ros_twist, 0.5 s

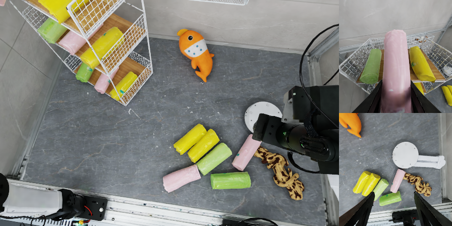R 303 -264 222, 33 -5 -94, -16 -99 -1, 79. L 433 378 477, 87 -42 -26, -44 -90 -2, 43. Camera 150 -3 723, 31 5 -95, 15 -99 0

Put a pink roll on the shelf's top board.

right_twist: {linear: {x: 0.000, y: 0.000, z: 0.000}, angular: {x: 0.00, y: 0.00, z: 0.00}}
right_gripper: {position: 0.079}
left_twist: {linear: {x: 0.057, y: -0.045, z: -0.059}, angular: {x: -0.02, y: 0.03, z: -0.05}}
left_gripper: {position: 0.039}
